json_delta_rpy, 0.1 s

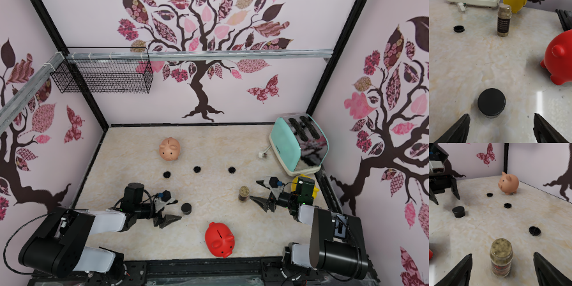R 261 -211 120, 47 86 -21, 88 -47 4, 72. L 212 110 62, 21 -87 -46, -96 -27 7, 72. Camera -141 -33 889, 65 -2 -76, -2 -100 0

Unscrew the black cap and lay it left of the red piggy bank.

{"right": {"grip": 0.76}}
